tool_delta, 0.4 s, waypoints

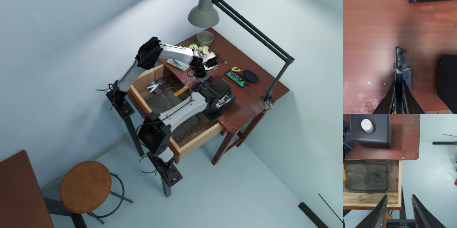R 187 833 474, 26 95 20, 59 1 -81, 50. L 190 970 793, 28 94 18, 58 -1 -81, 15. Camera 1002, -1 87 50, 100 1 0

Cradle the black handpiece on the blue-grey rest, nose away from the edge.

R500500500500500500501 L495499503501498500516
